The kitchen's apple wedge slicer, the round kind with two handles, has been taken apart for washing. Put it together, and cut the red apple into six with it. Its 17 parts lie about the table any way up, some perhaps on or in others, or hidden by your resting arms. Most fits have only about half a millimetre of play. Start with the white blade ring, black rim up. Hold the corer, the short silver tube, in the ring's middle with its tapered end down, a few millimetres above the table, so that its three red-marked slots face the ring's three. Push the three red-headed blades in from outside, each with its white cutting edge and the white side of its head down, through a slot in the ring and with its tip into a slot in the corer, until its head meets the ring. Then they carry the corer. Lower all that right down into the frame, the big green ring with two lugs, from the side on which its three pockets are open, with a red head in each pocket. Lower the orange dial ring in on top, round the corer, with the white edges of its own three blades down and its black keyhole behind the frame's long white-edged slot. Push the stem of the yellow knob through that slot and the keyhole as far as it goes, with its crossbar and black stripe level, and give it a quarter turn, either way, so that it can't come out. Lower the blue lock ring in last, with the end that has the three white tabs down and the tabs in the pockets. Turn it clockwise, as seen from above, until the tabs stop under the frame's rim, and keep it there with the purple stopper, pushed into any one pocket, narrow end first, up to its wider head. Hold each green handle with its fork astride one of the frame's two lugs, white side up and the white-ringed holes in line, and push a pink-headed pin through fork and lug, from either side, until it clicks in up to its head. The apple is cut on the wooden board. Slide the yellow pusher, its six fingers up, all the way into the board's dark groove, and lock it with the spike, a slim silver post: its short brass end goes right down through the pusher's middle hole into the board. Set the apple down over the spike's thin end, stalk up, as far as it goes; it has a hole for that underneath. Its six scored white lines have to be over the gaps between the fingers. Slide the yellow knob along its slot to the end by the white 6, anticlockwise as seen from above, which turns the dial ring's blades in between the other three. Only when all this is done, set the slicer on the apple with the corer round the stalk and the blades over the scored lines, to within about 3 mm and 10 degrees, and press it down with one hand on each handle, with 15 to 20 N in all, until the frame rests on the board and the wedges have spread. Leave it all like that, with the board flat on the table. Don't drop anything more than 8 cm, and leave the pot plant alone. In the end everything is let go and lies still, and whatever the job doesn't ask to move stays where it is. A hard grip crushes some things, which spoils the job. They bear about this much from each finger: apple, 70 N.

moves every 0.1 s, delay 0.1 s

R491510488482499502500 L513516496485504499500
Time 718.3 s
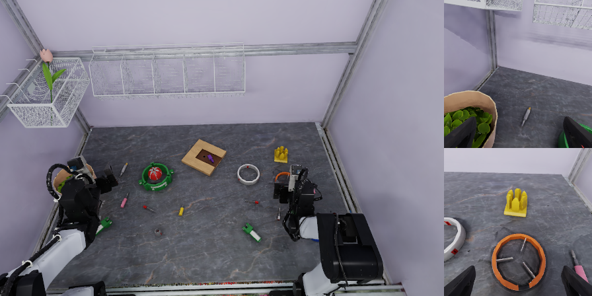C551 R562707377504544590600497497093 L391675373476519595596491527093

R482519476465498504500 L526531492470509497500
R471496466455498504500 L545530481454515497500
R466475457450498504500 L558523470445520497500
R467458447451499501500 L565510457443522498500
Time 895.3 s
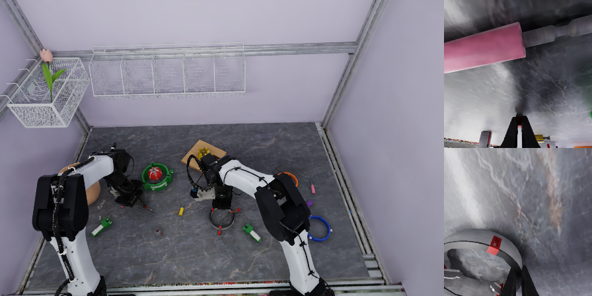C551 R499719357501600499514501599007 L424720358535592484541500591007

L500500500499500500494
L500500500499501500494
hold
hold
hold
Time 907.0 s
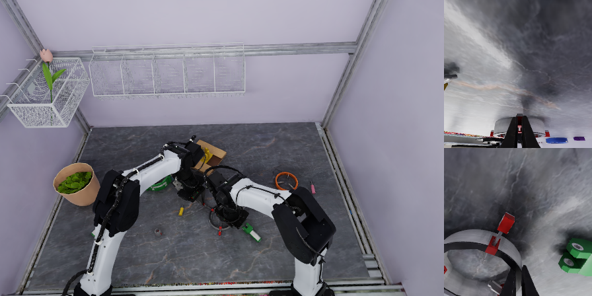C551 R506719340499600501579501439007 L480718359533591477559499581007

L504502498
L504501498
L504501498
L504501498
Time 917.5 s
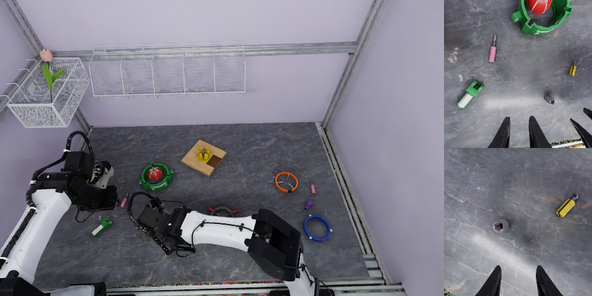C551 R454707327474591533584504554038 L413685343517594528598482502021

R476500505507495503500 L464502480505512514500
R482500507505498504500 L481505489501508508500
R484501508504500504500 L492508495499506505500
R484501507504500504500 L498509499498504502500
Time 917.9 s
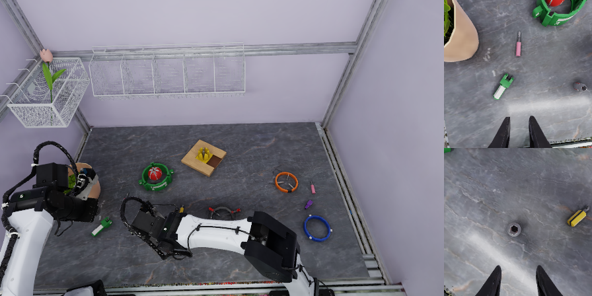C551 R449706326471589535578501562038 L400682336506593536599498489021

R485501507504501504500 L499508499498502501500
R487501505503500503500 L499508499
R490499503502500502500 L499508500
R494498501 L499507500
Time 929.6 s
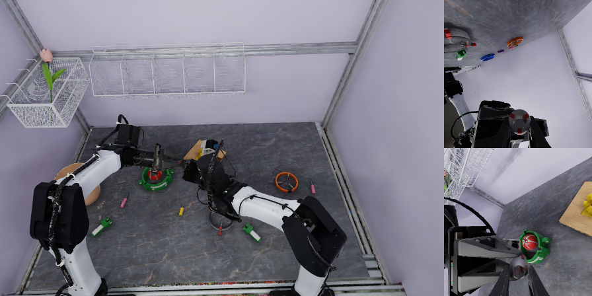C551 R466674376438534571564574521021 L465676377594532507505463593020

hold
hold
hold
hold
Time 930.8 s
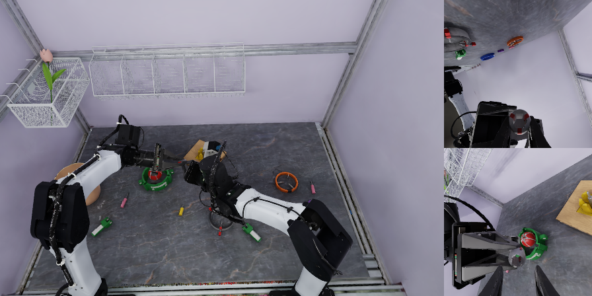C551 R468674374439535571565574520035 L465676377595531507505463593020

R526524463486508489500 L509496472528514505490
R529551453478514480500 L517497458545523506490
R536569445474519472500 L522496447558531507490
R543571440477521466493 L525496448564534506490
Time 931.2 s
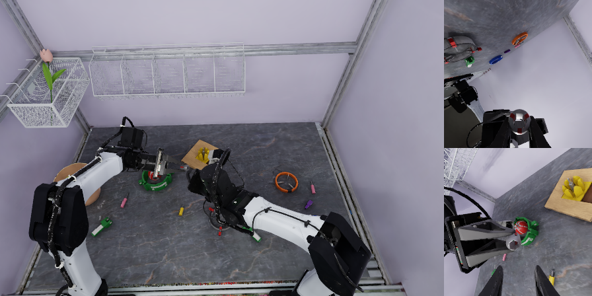C551 R473676362446547570571570509035 L469676370595533501519442580020

R550565440483522463493 L523500453566535504490
R556551442494522460492 L521508458564536502490
R560542445503520458500 L520512461563536500490
R558533446514515458500 L519515465562537498490
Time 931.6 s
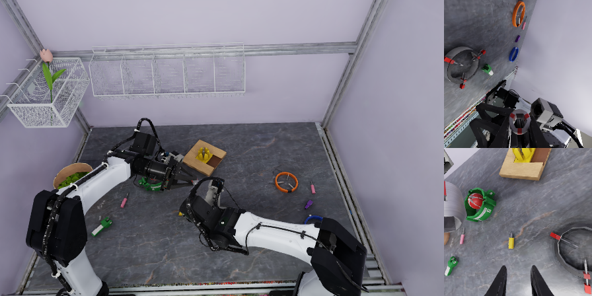C551 R480693342474570566589544488026 L478676356593536488538410523020

R557527448522511458500 L519517467562538496490
R548529458522505465500 L519521472561540493490
R538531470520501472500 L519525476560541492490
R531531487513501481500 L519529482558542489490
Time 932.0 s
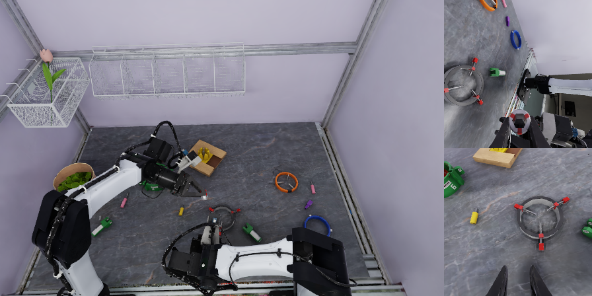C551 R488704323499565576598514490025 L485679347588540476527414457020

R523528497508501487500 L517530484557542487490
R517515502506501492500 L516530487556544484490
R512506502505500495500 L515532488555545482490
R511500502505500495500 L515535493551545480490
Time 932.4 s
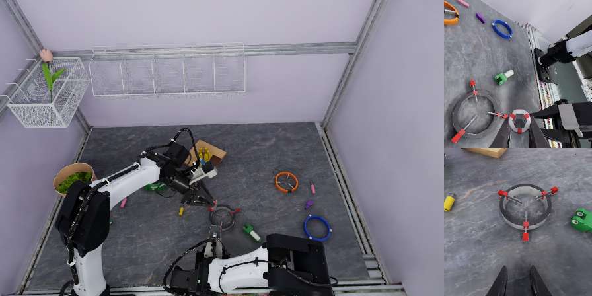C551 R492712321505561579599505490025 L493688343582544463490448415020

R512499502505500495500 L513538495548545479490
R514499502505500494500 L510543501537536483490
R514499502505500493500 L507547504527528488490
R512499501504500494500 L502543501514516495490
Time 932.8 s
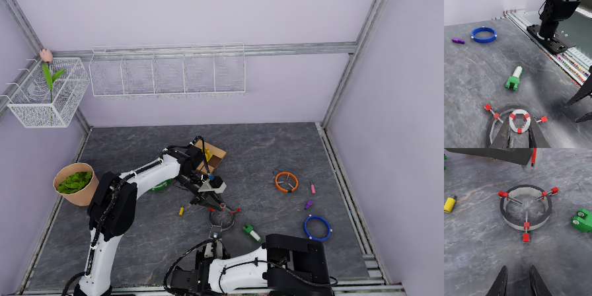C551 R492713321505560580599505490025 L499700346575547453450493414020

R508499501502500495500 L499538497505508500490
R507500500501500496500 L497523493502504503490
R505501500500500497500 L497513493501503503490
R503501500 L497510493500502503490
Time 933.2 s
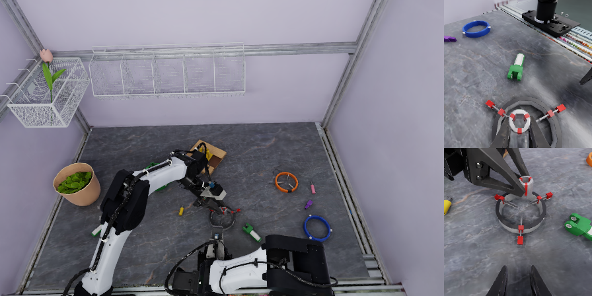C551 R494712321507557582599502490025 L500708348573547451443502418020

L496509492500502503490
L496509492499502503490
L496508492499502504490
L497506493499502503490
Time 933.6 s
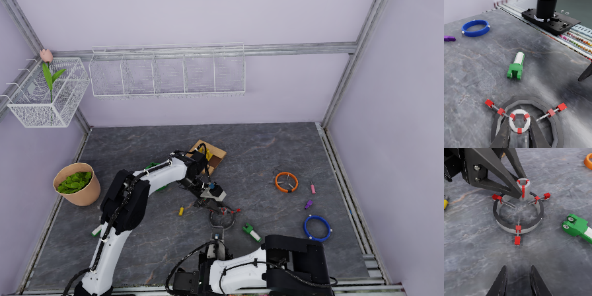C551 R495712321508557582599501490025 L500709347573548451443503418020

L497505494499502503490
L497504495498501502490
L497503497
L498502498
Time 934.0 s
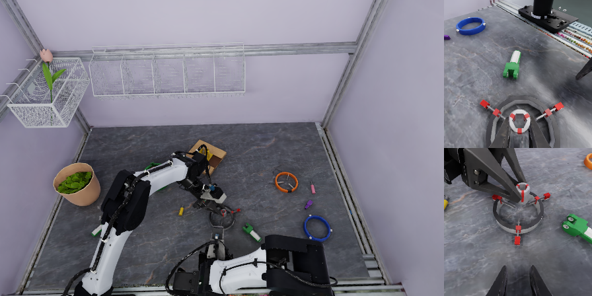C551 R495712321508557582599501490025 L500710346571549450441502419020

hold
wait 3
L501506502502500502490
L502511502503499503490
L502513502503500503490
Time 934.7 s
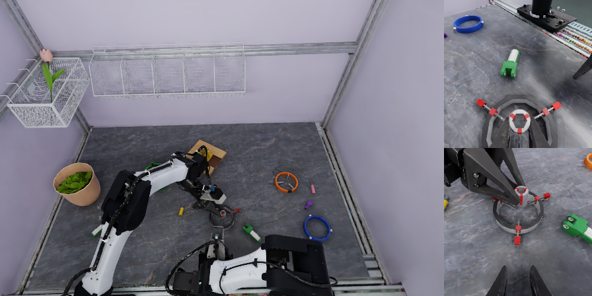C551 R495712321508557582599501490025 L499711345570550449441500419020

L503511501
L504508502
L504506502
L503506502
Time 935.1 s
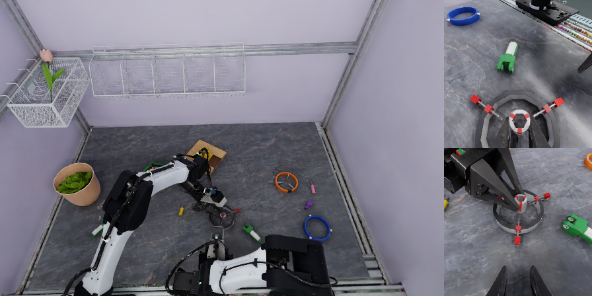C551 R495712321508557582599501490025 L499715345569552449441500420020

L503507501
L503505501
L503503502
L503501502
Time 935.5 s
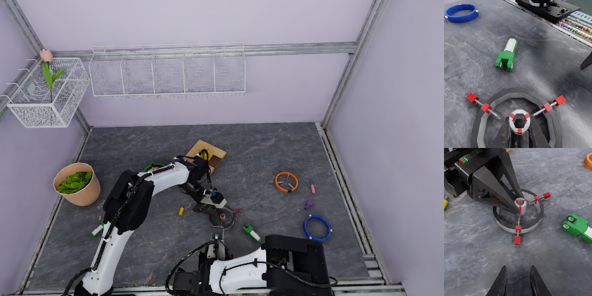C551 R495712321508557581599501490025 L499717345569552449440500420020

L503500502
L503500502
L503500502
L503500502
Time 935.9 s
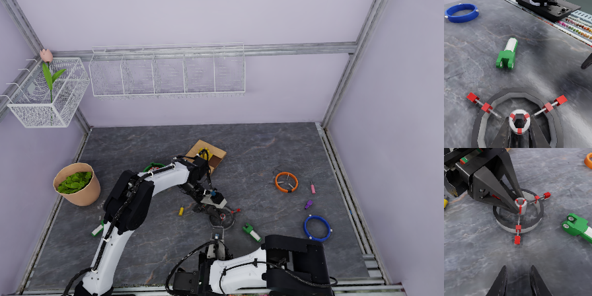C551 R495712321508558581599500490025 L499717345569552450441501420020

L502499501
hold
hold
hold
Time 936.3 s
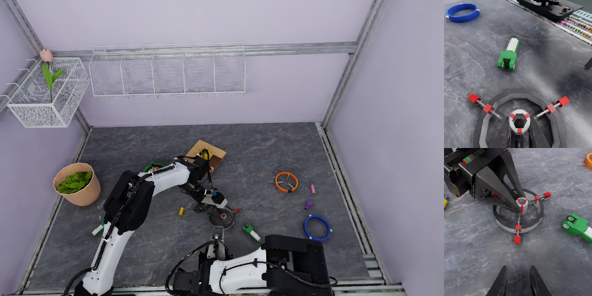C551 R495712321508558581599500490025 L499717345569553450441501419020

hold
L499499501499500500490
L497499502
L497499503
L496499503
L496498504
L496498504
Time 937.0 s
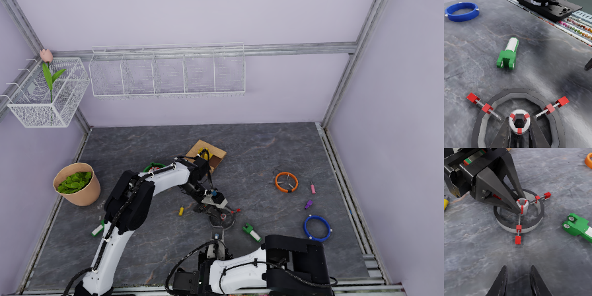C551 R495712321508558581599501490025 L499717345569553450441500419020

L496499505
L496498506
L496498506
L496499506
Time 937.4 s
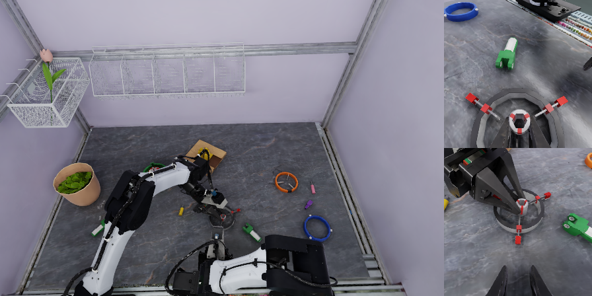C551 R495712321508558581599501490025 L499717345568552449440499420020

L496498505
L497498505
L497499504
L498499503
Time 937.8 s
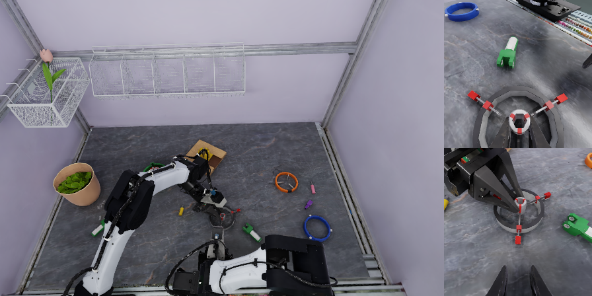C551 R495712321508558581599501490025 L498717346568552449441500420020

hold
hold
hold
hold
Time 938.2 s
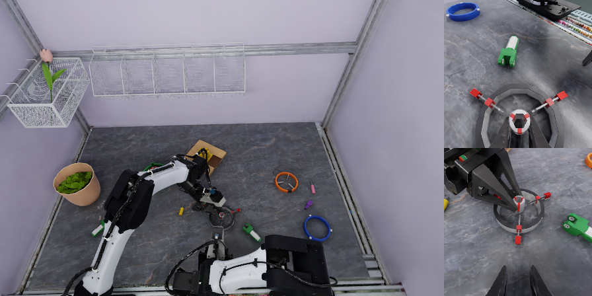C551 R495712321508558581599501490025 L498717346569552449441500420020

L500500500
L500501500
hold
L500502500
L500502500
L500502500
L500502500
L500502500
L500502500
L500502500
L500502500
L500502500
L500502500
L500502500
L500502500
L500502500
L500502500
hold
L500502500
hold
L499502500
L499502500
L499502500
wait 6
R498503506502500501500
R495506513504499502500
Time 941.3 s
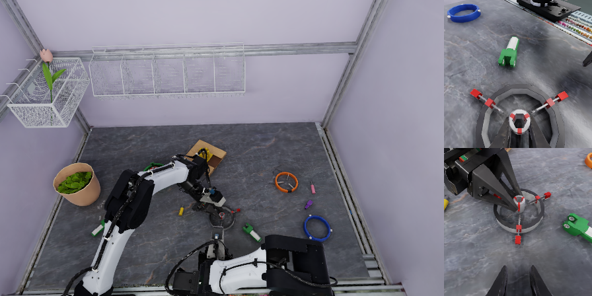C551 R495712321508558581599501490025 L498717346569552449441500420020

R497509517505499501500
R502511520505500499500
R505511518505500498500
R506510516504500498500
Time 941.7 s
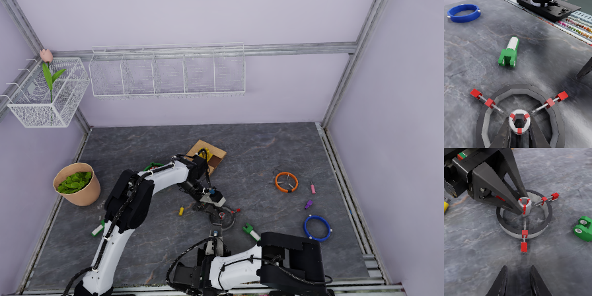C551 R493715325507557582599503490025 L498717346569552449441500420020

R506507513504500498500
R506505511504500498500
R507504509503500498500
R509504508503501498500
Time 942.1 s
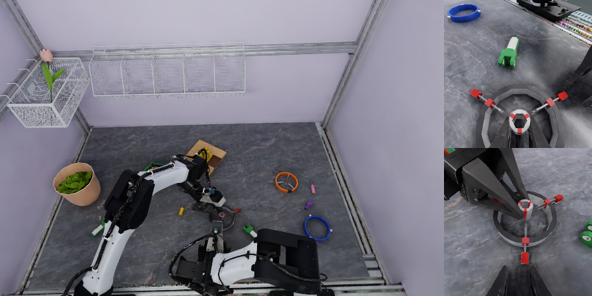C551 R494718328507556583599502490025 L498717346569552449441500420020

R509503507502501498500
R507502505502501498500
R507501503502500498500
R507501502502500498500
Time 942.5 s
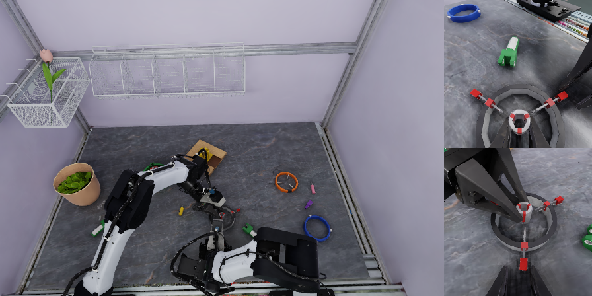C551 R494718330507555583599502490025 L498717346569551449441500420020

R507501502502501498500
R507501502502501498500
R506500502
R505501502
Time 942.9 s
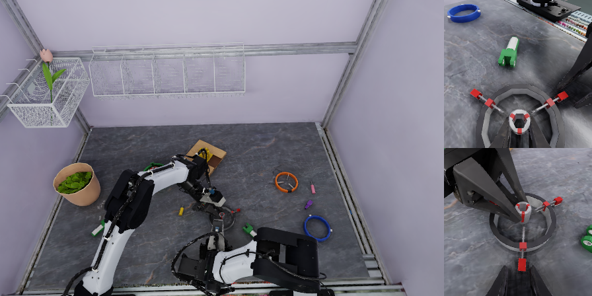C551 R495719330508555583600501490025 L498717346569551449441500420020

R502500501
hold
hold
hold
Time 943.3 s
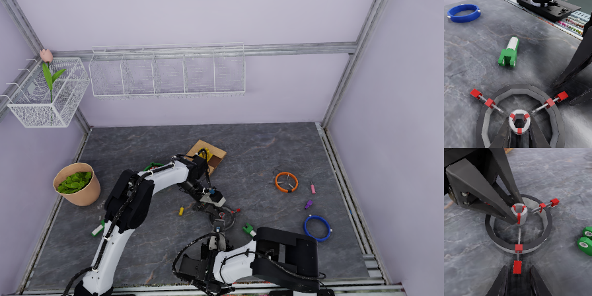C551 R496719330509554584599500490025 L498717346569551449441500420020

R500500500500500500475
R499500500500500500475
R500500500500500500492
R500500500500500500494
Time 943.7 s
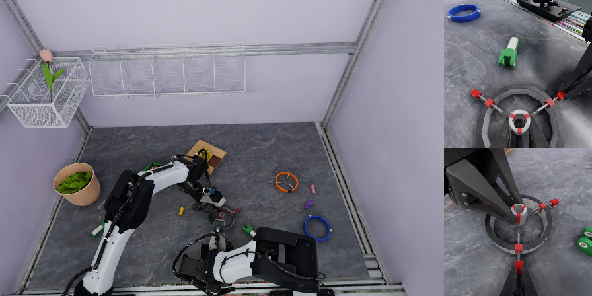C551 R496719330509553584599500490007 L498717346569551449441500420020

R499500499500500500494
R499500499500500500494
hold
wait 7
R499500502498498500494
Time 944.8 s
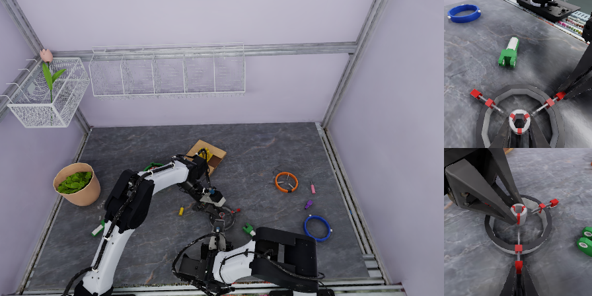C551 R496719330509553584599500489007 L498717346569551449441501420020

R499501503497497500494
R499500503497497501494
R500500504498498502494
R499500504498499503494
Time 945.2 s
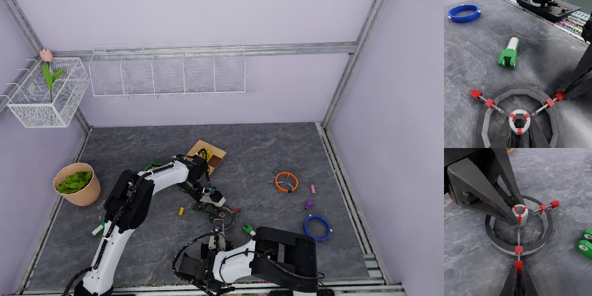C551 R496719331509553584600498491007 L498717346569551449441501420020

R499500504498499503494
R500500504498499504494
R500500504498500504494
R500500503497500504494
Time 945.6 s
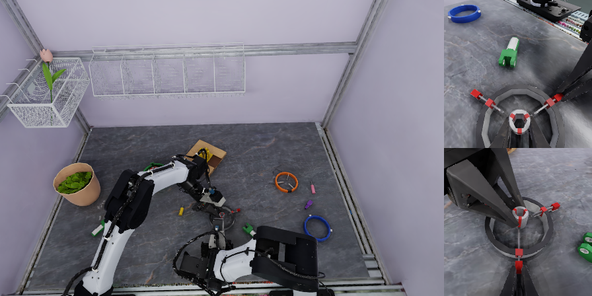C551 R496719332509553584600497491007 L498717346569551449441501420020

R500500503497500503494
R500500502497500503494 L499502499
R500500501497500503494 L499501499
R500500501497500503494 L499501499
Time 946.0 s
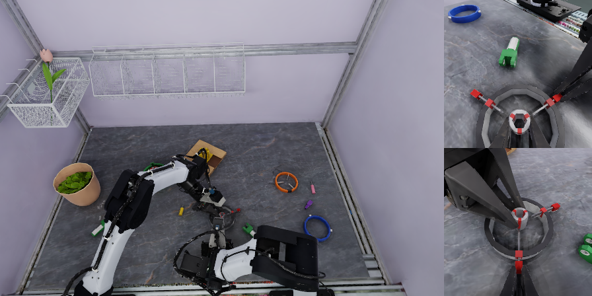C551 R496719332509553584600498491007 L498717346569551449441501420020

R500500501498499503494 L499501499
L499502499
L499501499
hold
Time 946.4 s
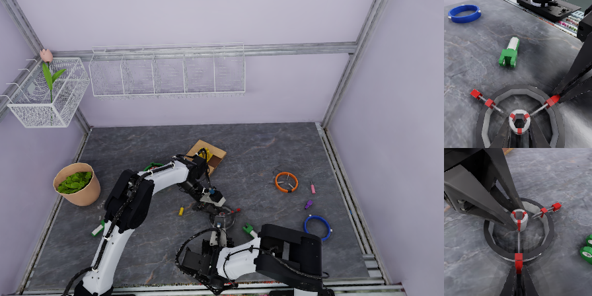C551 R496719333507555583600500491007 L498717346569551449441501420020

hold
hold
hold
hold
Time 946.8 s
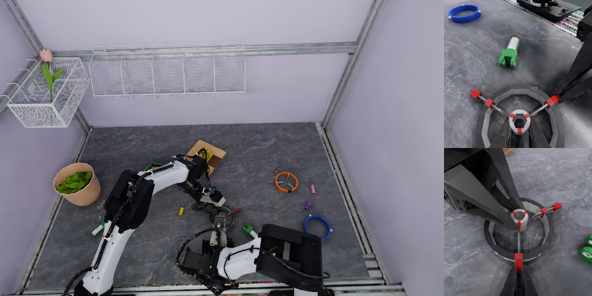C551 R496719333507555583600501491007 L498717346569551449441501420020

hold
R500500499500500500516
R500500499500500500516
R500500499500500500513
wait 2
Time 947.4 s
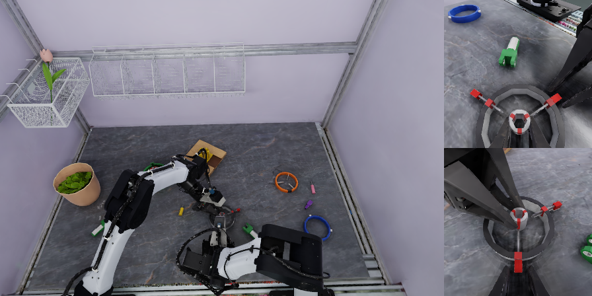C551 R496719333507556583600500492021 L498717346569551449441501420020

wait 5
R503495492500502499500
R506491482500503498500
R499488480501501499500
R493485484502500502500
R495488493
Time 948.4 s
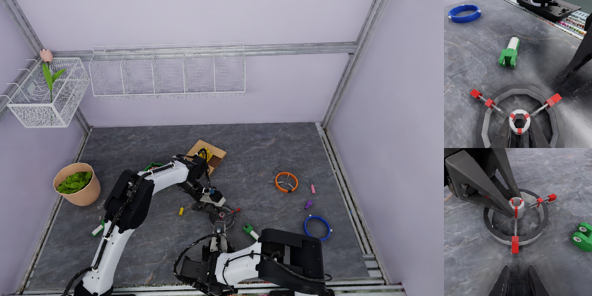C551 R497718327507557582600499492021 L498717346569551449441501420020

R498491499
R499493501
R498494502
R497494502
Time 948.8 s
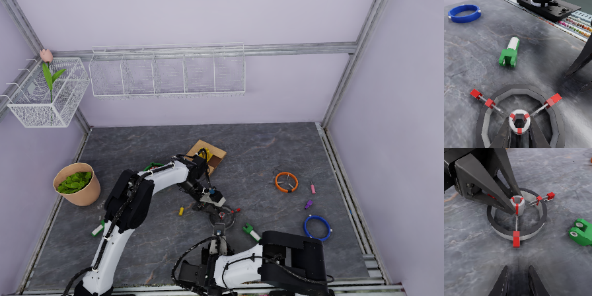C551 R496717326507557582600499491021 L498717346569551449441501420020

R497494502
R497494502
R498496501
R499498500
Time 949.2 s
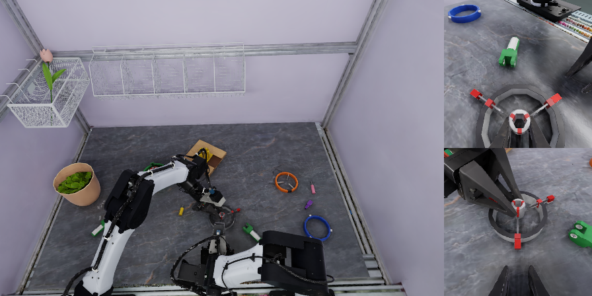C551 R496716326507555583600500491021 L498717346569551449441501420020

hold
hold
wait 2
R505487499499500496500
R510473499499500493500
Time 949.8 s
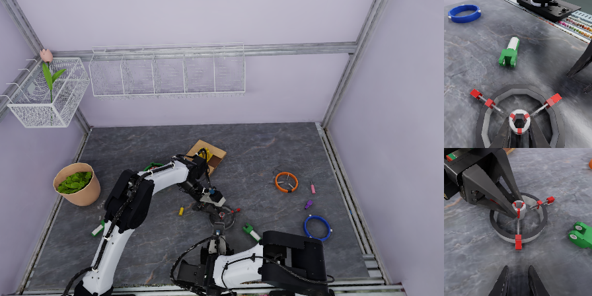C551 R496715326507555583600500491021 L498717346569551449441501420020

R526463500490504494500
R543462502481507494500
R560471505468513496500
R569481505458517498500
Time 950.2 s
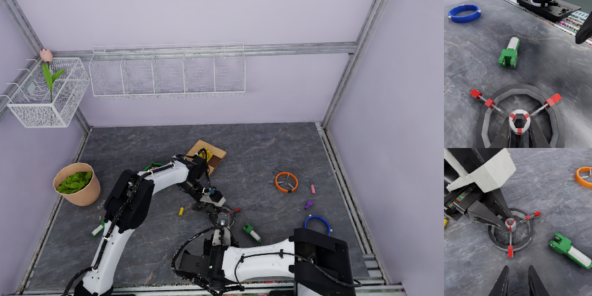C551 R502701328511561579599501486021 L498717346569551449441501420020

R562490504449522506500
R552495501444524514500
R532500504446527524500
R516504505449529531500
